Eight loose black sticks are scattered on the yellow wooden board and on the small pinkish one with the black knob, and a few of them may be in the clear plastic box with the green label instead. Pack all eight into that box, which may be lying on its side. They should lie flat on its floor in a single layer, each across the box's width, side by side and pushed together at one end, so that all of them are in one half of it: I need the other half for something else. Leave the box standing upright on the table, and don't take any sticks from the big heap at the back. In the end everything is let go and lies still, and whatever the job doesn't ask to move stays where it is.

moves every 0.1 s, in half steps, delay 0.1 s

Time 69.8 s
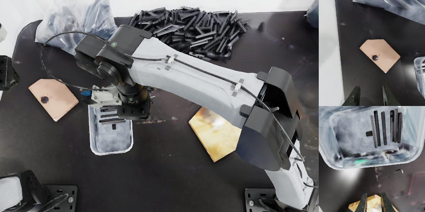C568 R491652308503600498505502600023 L415633323500595532600501497034

R668482537509552503500
R668482537511556504500
R667490535510558500500
R669500531508564499500
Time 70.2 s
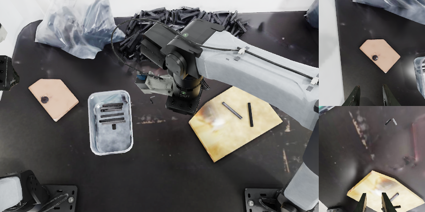C568 R516652311502600498529502596024 L415633323500595532600501497034

R669504531508568499500
R642526529508562499500
R613546523508552499500
R569550514503530495500
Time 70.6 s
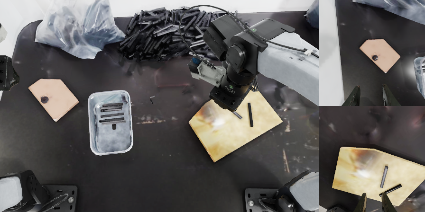C568 R543655315500600500563500578024 L415633323500595532600501497034

R541544506501516496500
R520520509505508495500
R519508507503506495500
R518500511503506495500
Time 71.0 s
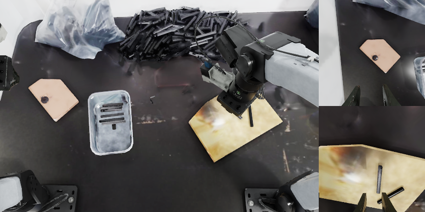C568 R548662315500600500568500573024 L415633323500595532600501497034

R516500512503506495500
R516500512503506495500
R516500512503506495500
R516500512503506495500
R516500512503504495500
R516500512503504495500
R516500510503504495500
R516500510503504495500
R516500510503504495500
R516500510503504495500
R516500510503504495500
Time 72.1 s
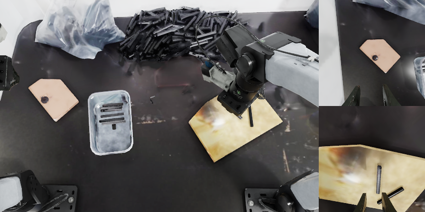C568 R548662316499600500570500572024 L415633323500595532600501497034

R511500506
R509500503
R504500501
hold
